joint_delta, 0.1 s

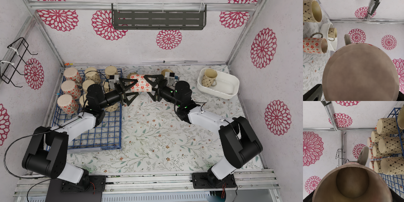R joints 30 95 54 38 -24 90, 393 0 263, 58 81 -4, -3 -2 -100, 81. L joints -18 90 46 42 44 -90, 371 55 256, 46 -89 -3, 4 -2 100, 91. Camera -104 0 913, 52 -2 -85, -3 -100 1

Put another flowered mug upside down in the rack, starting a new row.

R499501500506489500459 L508538548502502499501
